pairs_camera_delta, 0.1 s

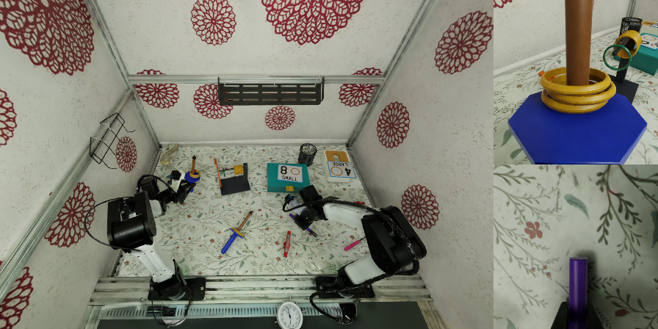R 232 252 917, -20 45 87, 74 -52 43, 12. L -251 88 925, 68 -38 63, 71 54 -44, 19. Camera 885, 0 -64 -77

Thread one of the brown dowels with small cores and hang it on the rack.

R: position x=+0 y=+1 z=-3 rotation rx=-0.4 ry=-0.1 rz=+0.1 grip=-12 | L: position x=+0 y=+0 z=+0 rotation rx=-0.1 ry=+0.1 rz=+0.0 grip=-19
